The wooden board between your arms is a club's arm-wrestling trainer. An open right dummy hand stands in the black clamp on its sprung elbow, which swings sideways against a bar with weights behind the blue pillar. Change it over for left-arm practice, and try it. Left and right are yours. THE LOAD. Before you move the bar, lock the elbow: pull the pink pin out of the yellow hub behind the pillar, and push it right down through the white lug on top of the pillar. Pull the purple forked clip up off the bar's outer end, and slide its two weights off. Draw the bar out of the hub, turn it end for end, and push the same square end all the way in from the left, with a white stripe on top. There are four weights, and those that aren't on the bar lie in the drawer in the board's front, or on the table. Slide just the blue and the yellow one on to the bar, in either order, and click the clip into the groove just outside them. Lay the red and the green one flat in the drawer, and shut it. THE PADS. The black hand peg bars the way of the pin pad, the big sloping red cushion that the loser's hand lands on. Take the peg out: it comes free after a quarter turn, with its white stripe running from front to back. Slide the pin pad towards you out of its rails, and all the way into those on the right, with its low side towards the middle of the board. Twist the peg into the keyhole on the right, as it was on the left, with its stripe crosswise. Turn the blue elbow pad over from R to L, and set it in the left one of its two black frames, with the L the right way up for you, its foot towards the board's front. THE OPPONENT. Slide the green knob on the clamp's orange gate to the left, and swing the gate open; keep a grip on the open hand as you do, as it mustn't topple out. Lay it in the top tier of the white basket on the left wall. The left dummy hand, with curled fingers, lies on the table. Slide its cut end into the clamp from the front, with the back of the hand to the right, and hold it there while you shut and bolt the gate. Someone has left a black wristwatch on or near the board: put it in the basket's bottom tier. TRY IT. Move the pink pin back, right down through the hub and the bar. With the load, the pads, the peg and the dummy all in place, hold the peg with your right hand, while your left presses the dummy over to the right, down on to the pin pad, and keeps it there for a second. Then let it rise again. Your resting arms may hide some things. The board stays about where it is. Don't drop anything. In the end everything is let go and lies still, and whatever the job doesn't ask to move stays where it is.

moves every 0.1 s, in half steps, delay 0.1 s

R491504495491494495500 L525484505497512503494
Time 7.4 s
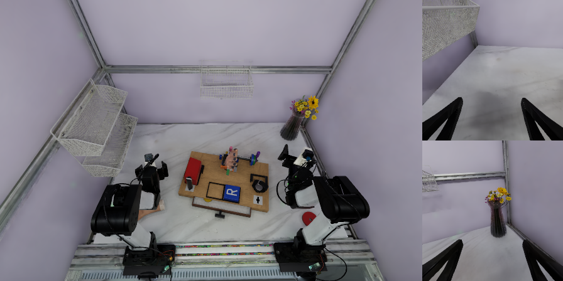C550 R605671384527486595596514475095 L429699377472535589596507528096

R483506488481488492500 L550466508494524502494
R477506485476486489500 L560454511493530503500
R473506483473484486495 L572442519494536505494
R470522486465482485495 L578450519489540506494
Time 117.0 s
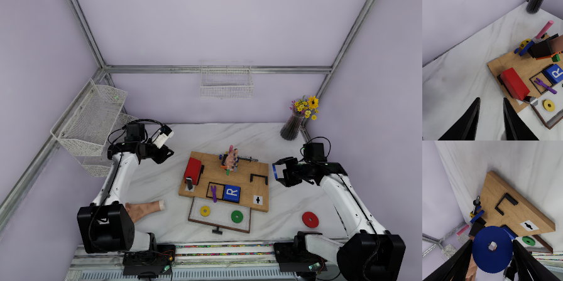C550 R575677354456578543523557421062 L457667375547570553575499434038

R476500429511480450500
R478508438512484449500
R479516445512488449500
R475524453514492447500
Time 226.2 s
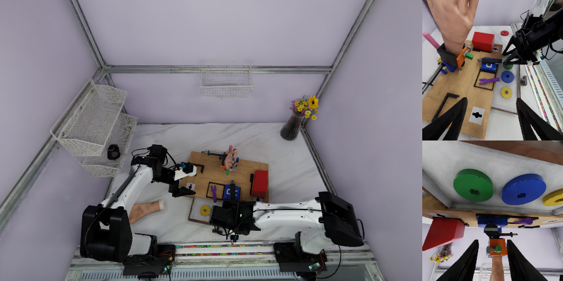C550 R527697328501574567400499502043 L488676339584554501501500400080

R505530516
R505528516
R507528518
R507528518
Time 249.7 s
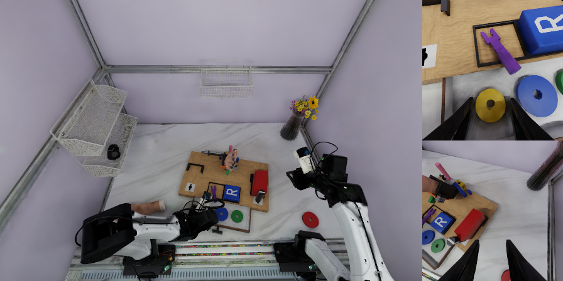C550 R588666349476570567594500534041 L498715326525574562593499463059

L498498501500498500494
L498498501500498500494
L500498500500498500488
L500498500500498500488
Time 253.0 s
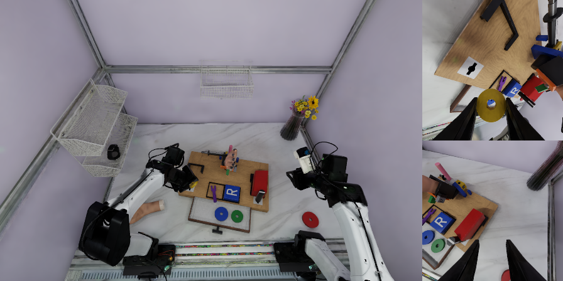C550 R588666349476570567594500534041 L484692350548586520570449551046

L523480564487488462500
L521480573486486460500
L518482573487486464500
L516486580487486462500
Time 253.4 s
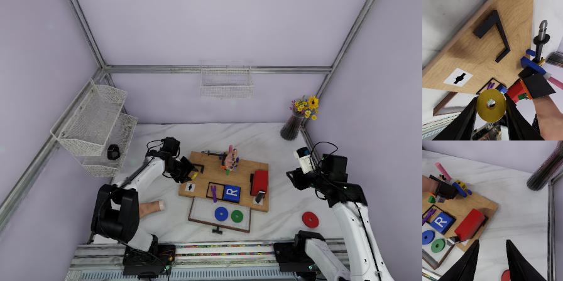C550 R588666349476570567594500534041 L484692360557580517557446563046

L516486580486486460500
L515486578487486462500
L514490584490486462500
L517492584488486460500
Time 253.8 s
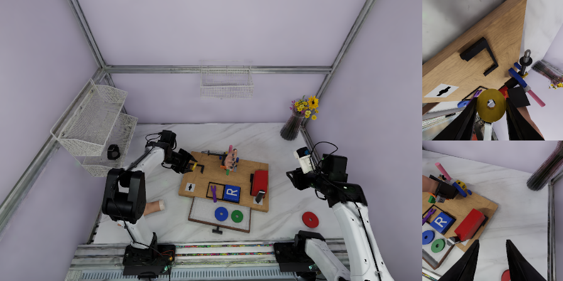C550 R588666349476570567594500534041 L483693372565574517543446573046

L518494589488486460500
L516492564494492467500
L517490553494494471500
L519488546496496473500
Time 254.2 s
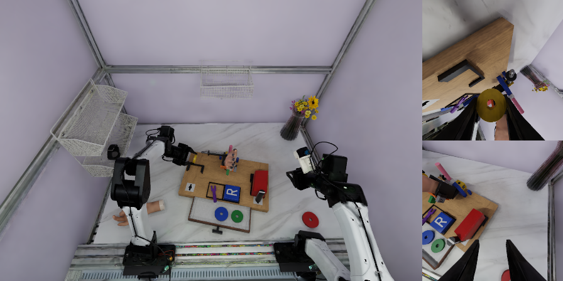C550 R588666349476570567594500534041 L483695383571568518530447580046

L519490552499496473500
L515496547497496474500
L513496538497498477500
L512492534498498478500
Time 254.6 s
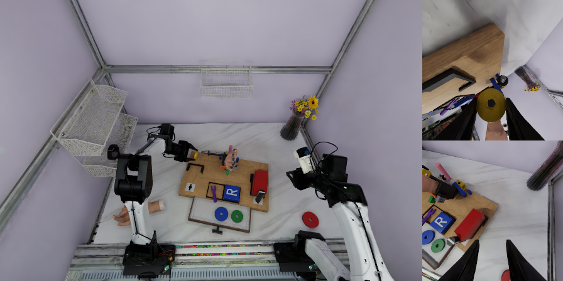C550 R588666349476570567594500534041 L484695390575564519523448583046

L514490530501500479500
L514492527502500480500
L513494528502500480500
L511494530500500482500
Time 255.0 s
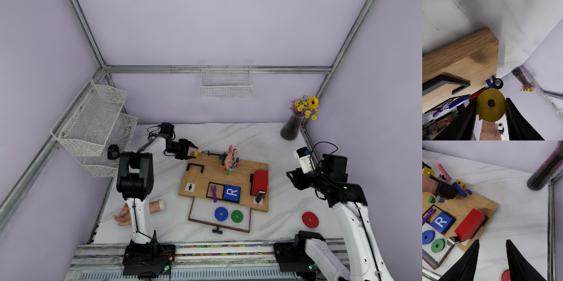C550 R588666349476570567594500534041 L485696393576561520519449584046

L510492525502502483500
L509490518503504485500
L509490511503504485500
L509490508504504486500
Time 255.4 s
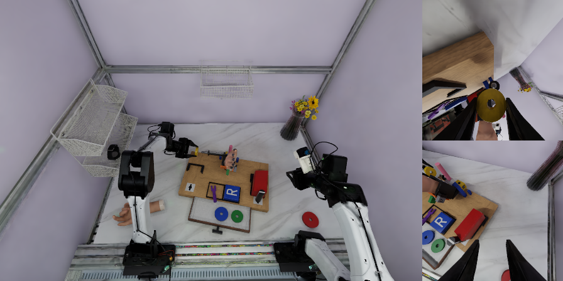C550 R588666349476570567594500534041 L485696395577560521517449585046

L509492508504504486500
L509492508503504487500
L508494507503504487500
L508496504501504492500
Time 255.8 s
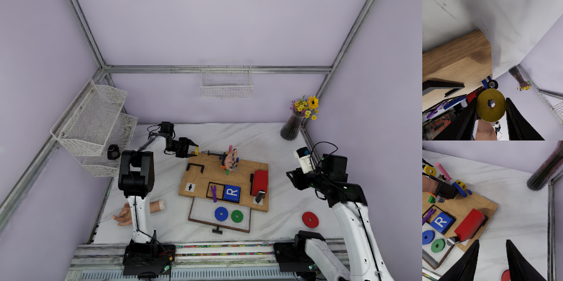C550 R588666349476570567594500534041 L485695396579558521515448584046

L505494503502502496500
L504494502
L501496502
hold
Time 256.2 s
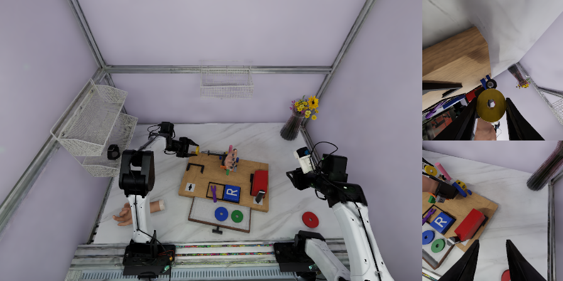C550 R588666349476570567594500534041 L486695396581555520515447584046

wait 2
L501512504
L503522510500498500500
L503526510
L503530510
L503528507500496500500
